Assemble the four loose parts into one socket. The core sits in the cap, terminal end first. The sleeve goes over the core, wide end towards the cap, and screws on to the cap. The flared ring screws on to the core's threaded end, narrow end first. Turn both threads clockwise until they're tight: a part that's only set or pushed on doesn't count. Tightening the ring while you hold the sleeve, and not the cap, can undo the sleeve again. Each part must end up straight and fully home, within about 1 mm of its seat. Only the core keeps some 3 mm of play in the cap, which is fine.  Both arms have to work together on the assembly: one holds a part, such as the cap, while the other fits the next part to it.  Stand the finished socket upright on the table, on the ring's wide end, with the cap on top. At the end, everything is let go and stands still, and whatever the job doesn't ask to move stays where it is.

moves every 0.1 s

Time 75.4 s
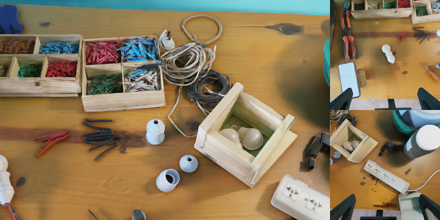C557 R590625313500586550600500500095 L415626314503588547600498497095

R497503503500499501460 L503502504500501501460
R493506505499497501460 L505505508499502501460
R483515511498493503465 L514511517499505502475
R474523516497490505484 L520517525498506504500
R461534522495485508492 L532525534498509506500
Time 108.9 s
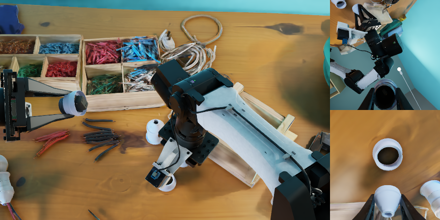C557 R513692344492600505420491560038 L465634338593527526489452587032

R444410507518488545490
R438401506521485551490
R440397502522481552490
R444394498524478552490
R452392491525476550490
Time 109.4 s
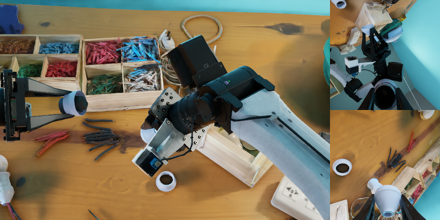C557 R495664343443580517431442542038 L465634338593527526489452587032

R459389484527475548490
R465394481526476543490
R470401480526478538490
R474418482523481531490
R477434482519484525490
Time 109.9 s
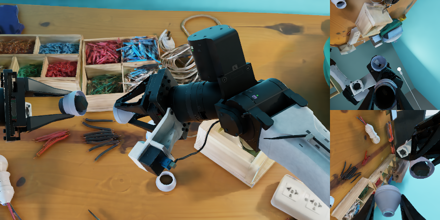C557 R484640338413547516455412513038 L465634338593527526489452587032

R478450486515488518490
R479461488512492513490
R480468490510494510490
R482474494508496509490
R484477498507497508490
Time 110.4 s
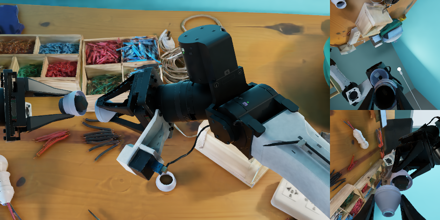C557 R478635335409539513461408504038 L465634338593527526489452587032

R485480500506498507490
R487481501506498506490
R489480502506499506490
R491478502507499506490
R492478503507500506490
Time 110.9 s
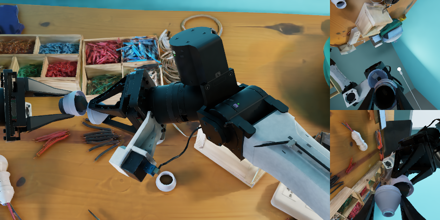C557 R475636335408539511462408504038 L465634338593527526489452587032

R493478503507500506490
R494479503506500506490
R495479503506500506490
R495479503506500506490
R495479503506500506490
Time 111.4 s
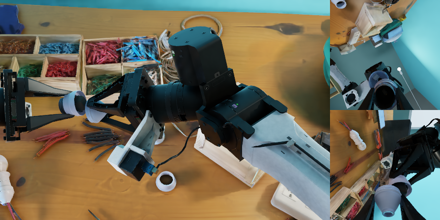C557 R474635335408537512463407503038 L465634338593527526489452587032

R496481502506500505490
R497485501504499504490
R499490500503500502490
R500494500
R501497499
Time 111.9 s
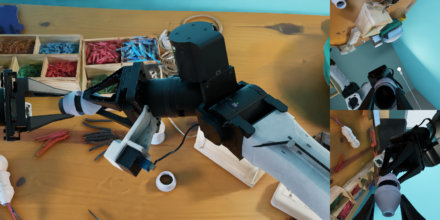C557 R473631336407533513466406498038 L465634338593527526489452587032

R501498499
R501498499
R501498499
R501499499
R501498499
R501498499
R501498499
R501499499
R501499499
R500499499
R499499499
R496499499
R494499500
R494501501
R495504502
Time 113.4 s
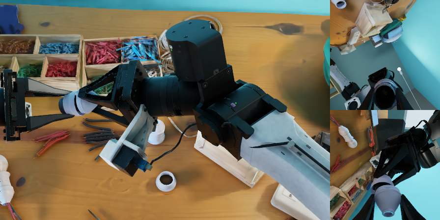C557 R472629336406532514467406497038 L465634338593527526489452587032

R497508503
R497509503
R498510503
R498510503
R498510503
R498510503
R498510503
R498509502
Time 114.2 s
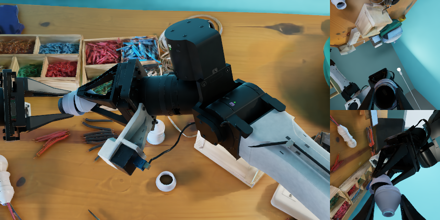C557 R471629336406532514467406497038 L465634339592527527489452587032

R499508502
R499506501
R500503500
R501498499
R501497498
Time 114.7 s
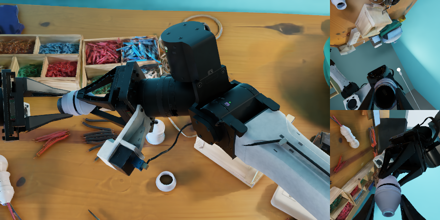C557 R471632337407534513466406499038 L465634339592527527489452587032

R501497499
R501497499
R501497499
R501497498
R501497499
R501497499
R501497499
R500497499
R499498499
R498498499
R496499499
R495499499
R494500499
R495501500
R497501501
R496501501
R496501501
R496500501
R497500501
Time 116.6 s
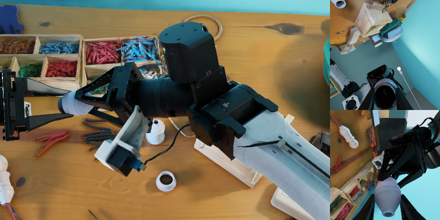C557 R470632336407533514466406498038 L465633339593526527489451587032

R497500500
R497501500 L499502500
R497501500 L499502500
R497501500 L499502500
R498501500 L500502500
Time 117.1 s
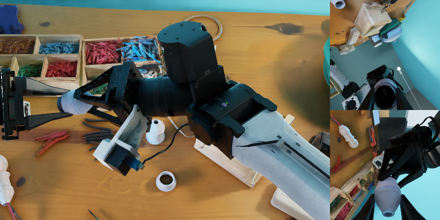C557 R470632337407534514466406498038 L465633339593526527489451587032

L500502499
L501502499
L501502499
L501502499
R499500499494501501490 L501501499499500501507
R499500499489503501490
R498500499476507502490
R498499499465511502490 L501499499
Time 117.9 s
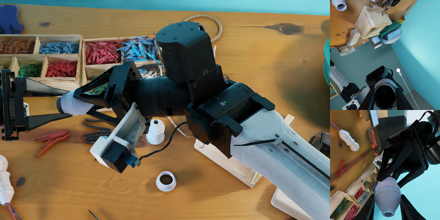C557 R469632337407535514467406513038 L464634339592528528488452587032

R498498498456515502490 L502498499
R498497498451517503490 L502498498
R498497498448519503490 L502497498
R498496498446520503490 L502497498
R498496498445520503490 L502497499
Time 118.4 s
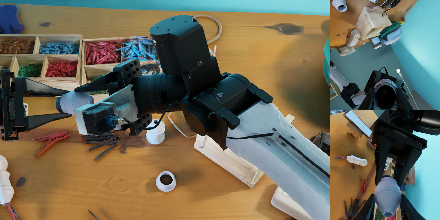C557 R469632337408538512478426564038 L464634339592529528488452587032

R498496498445520503490 L502498499
R499497499443521503490 L502498499
R499497500441522504490 L502498500
R500497501440522504490 L502498500504501499500
R500497501440522504490 L502498500504501499500
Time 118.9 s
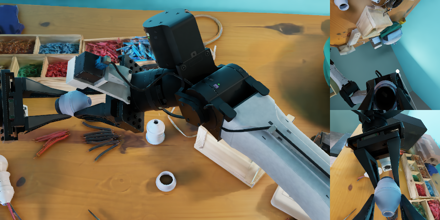C557 R468631337410542509502484599038 L464634339592529528487455588032

R500497501440522504490 L502498500504501499500
R500498501438522504490 L502498500504502500500
R501498501435523504490 L502498499504502500500
R501499502432524504490 L502498499504502500500
R501499503429526504490 L502498499504502500500
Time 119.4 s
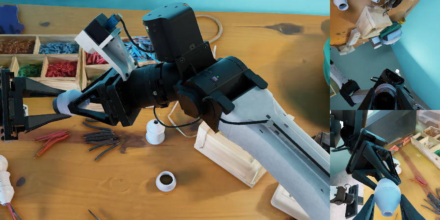C557 R467630337409541505524543587038 L464634339592529528487455588032

R502501504427526503490 L502498499504502500500
R502502505424528502490 L502499500504501500500
R502503506422528502490 L501499501504501500500
R503505507423528502490
R503506507423528502490
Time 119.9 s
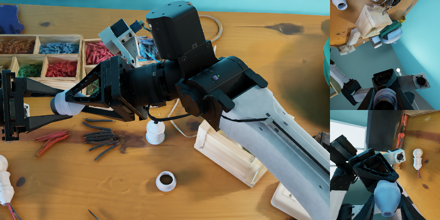C557 R467629337406535498535593511038 L464634339592528528488453587033

R504507508424529501490
R505507509427529500490 L500497500
R506506509440525499490 L501495500
R506507509450521498490 L501495500
R507508510466516496490 L501495499
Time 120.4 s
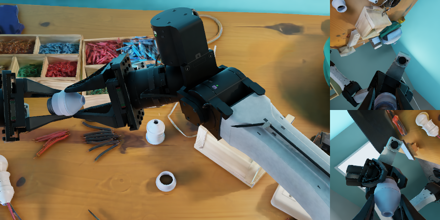C557 R466629337404528496525577441038 L464635339592528528488451587031

R508510509479512496490 L501496498
R508511509488509496490 L501497498
R508511509492508496490 L501497498
R508511509494508495490 L501497498
R508511509495507495490 L501498498
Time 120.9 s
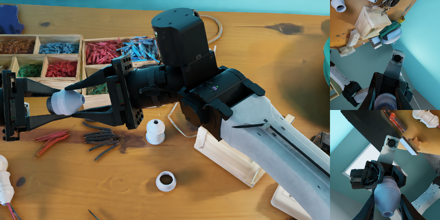C557 R466628337404527496522570432038 L465634339592528528489451586031

R508511509496507495490 L500498498
R506511508497506496490 L500498499
R505511507497505496490 L499498499
R504511508498505496490 L498498500
R503511508499504496490 L497498500
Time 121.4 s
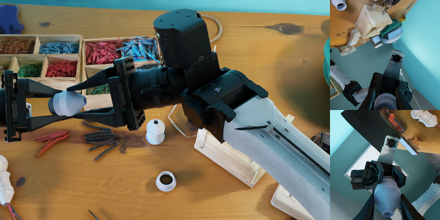C557 R467628336404528497522568430038 L465634339592527527489451587031

R503511508499504496490 L497498500
R503510508499504497490 L497498500
R503510508499503497490 L498498500
R503510508499503497490 L498498501
R503510507499503497490 L498498501
R503510508499503497490 L498498501
R502510508500503497490 L498498501
R502509508500503497490 L498498501
R502509508500503497490 L498498500
R502509508500503497490 L499498500
R502509508500503498490
R503508508500503498490
R503509508500503498490
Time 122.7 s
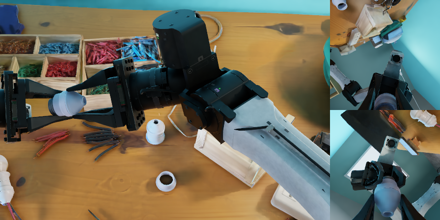C557 R467628336404529498522567429038 L465635339592528527489452587031

R503510507500503497490
R503510507500503497490
R503510507500503497490
R503510507500502497490
R503510507500502497490
R503509507500502498490 L500498500500500500531
R503509508500502498490 L500498500500500500531
R502505504 L499501501500499501518
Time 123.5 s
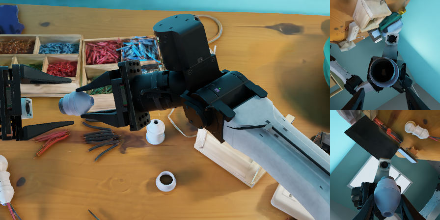C557 R469636341407537506520562424038 L466627336595522525490447584061

R496488493504493505490 L496520508495496504500
R492474484506490509490 L495533512491495505500
R492471484507490509490 L495534512490494505500
R496470485506490509490 L496530511492495505500
R500472485505491508490 L496521506494495505500
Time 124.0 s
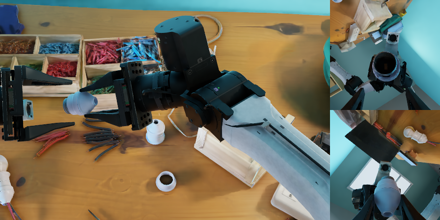C557 R469638342407537506520563425038 L466632338594524525490450586061

R509472487504493507490 L497510504497497503500
R518471488503494506490 L498505502
R529468488503494505490 L500502501
R539466490502495505490
R547468490502495503490
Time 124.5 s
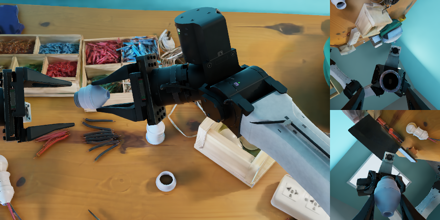C557 R477631342406534506519566428038 L465633338592527527489452587061

R549472487501495502490
R543480486507492499490
R537489485512490497490
R527500487522486493490
R520504489531483490490
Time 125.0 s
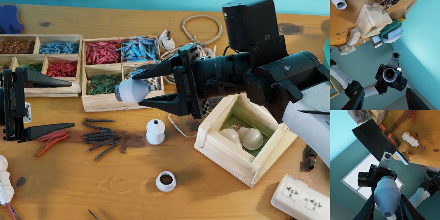C557 R492628342408538507527575440038 L465634339592527527489452587061

R510511492543478486490
R504526497550474481490
R501543500553470476490
R500553499554466472490
R502552494553461471490
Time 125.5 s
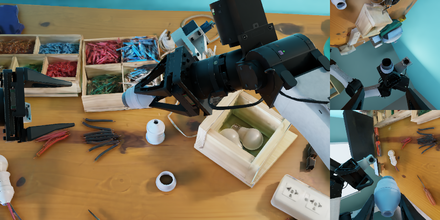C557 R492635343418557509558581506038 L465634339592527527489452587061

R505547493553456471490
R509541492550452471490
R512540492547449471490
R514540489542445470490
R516540486539442469490
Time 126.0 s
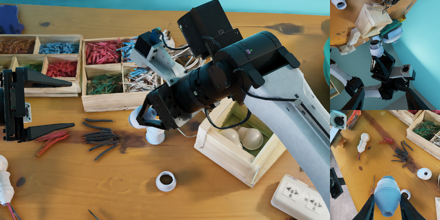C557 R494649342439579511553531579038 L465634339592527527489452587061

R518537484534439469490
R521535482530437469490
R521533482525436470490
R523533482520436470490
R521535482515438471490
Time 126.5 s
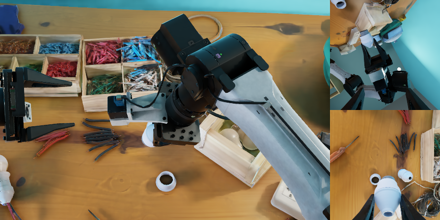C557 R499660338465593509485485598038 L465633338593527527489452587061

R520536482510440472490
R518539483506444473490
R515540486503448475490
R513541487500456478490
R511541488498462480490
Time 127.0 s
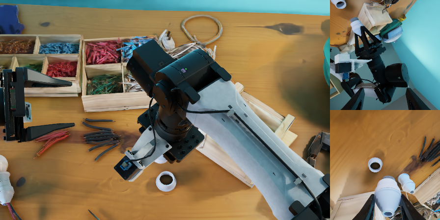C557 R503673336490599507426487566038 L465633338593527527489452587061

R510537489496469483490
R508536490495475485490
R508531490495482489490
R507526489495488491490
R507519488494493494490
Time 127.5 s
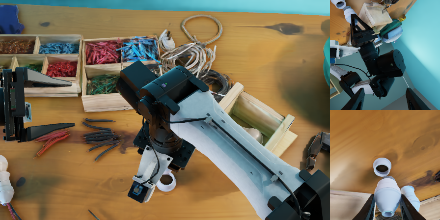C557 R504683336501600507410498544038 L465633338593527527489452587061

R504512490495496496490
R504511489494498497490
R505511487494499497490
R506511486493500497490
R506508486493500497490
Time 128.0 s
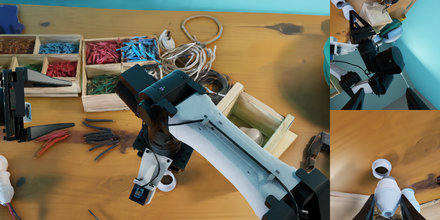C557 R504685336502600507409499542038 L465633338593527527489452587061

R505504487494500498490
R505503487494500498490
R505503487494500497490
R505502488495500497490
R504502489495500498490
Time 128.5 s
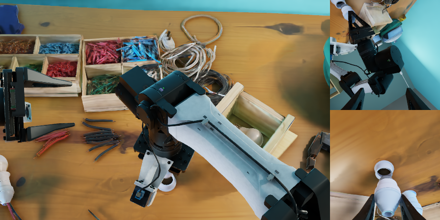C557 R505685335503600505409501542038 L465633338593527527489452587061

R502502492496500499490
R502501495497501499490
R501501496
hold
R498501500
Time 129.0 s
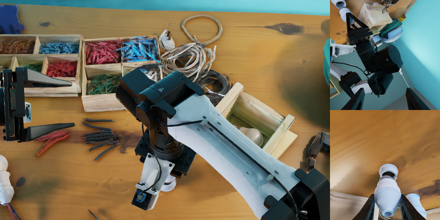C557 R506685333505600502409504542038 L465633338593527527489452587061

R498501501
R498501501
R498501502
R499501502
R499501501
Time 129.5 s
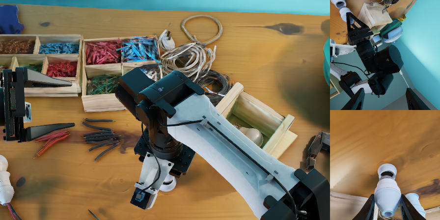C557 R505685333504600502409503542038 L465633338593527527489452587061

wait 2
R500502500
R500502500
R500503500501499501490
R500505500
R500506500502499501490
R497500502504499502490
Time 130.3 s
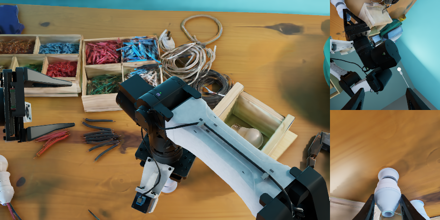C557 R506689332506600501410505542038 L465633338593527527489452587061

R497498503504500503490
R498499502504500502490
R498500501503500502490
R498502500503499502490
R498502495
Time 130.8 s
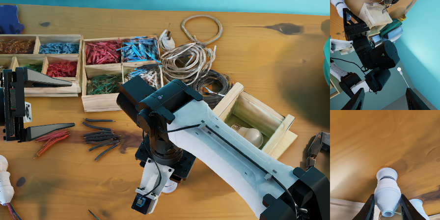C557 R506689332504600503410502543038 L465633338593527527489452587061

R498502491
R498502484
R498502477
R497502470498500500490
R497502464497501500490
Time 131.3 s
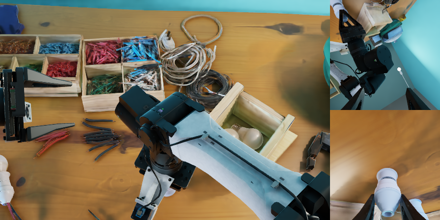C557 R505689329504600508410500543038 L465633338593527527489452587061

R499503467496511500490
R500503471496520501490
R501503479495534501490
R502503483495543501490
R502503483495549501490
